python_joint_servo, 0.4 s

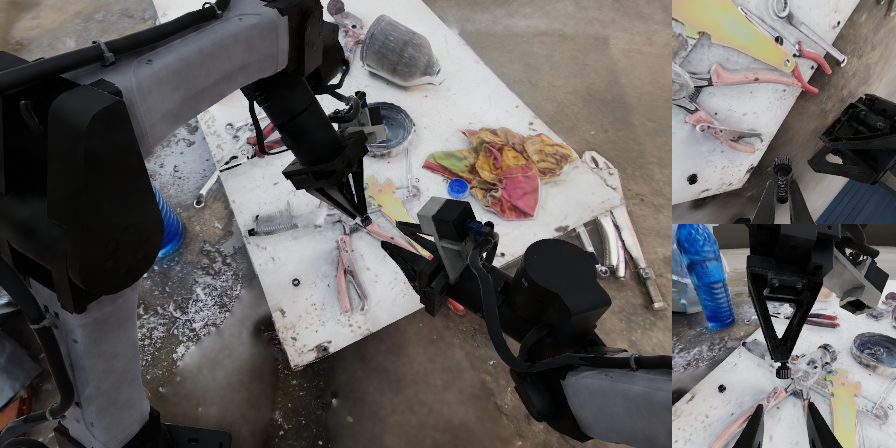R joints 23 86 10 63 -30 -6, 272 -38 114, 57 80 -19, 82 -58 -1, 28. L joints -22 124 106 -86 39 6, 304 18 124, -40 -52 -76, -24 -74 63, 9. Camera 54 -7 562, 46 10 -88, 11 -99 -5
right.servo_j([0.407, 1.505, 0.177, 1.099, -0.532, -0.103])
right.gripper.move(0.028)
left.servo_j([-0.377, 2.156, 1.847, -1.506, 0.683, 0.108])
left.gripper.move(0.009)

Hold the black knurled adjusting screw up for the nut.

right.servo_j([0.474, 1.647, 0.228, 1.199, -0.459, -0.068])
left.servo_j([-0.378, 2.138, 1.856, -1.504, 0.678, 0.104])
left.gripper.move(0.002)
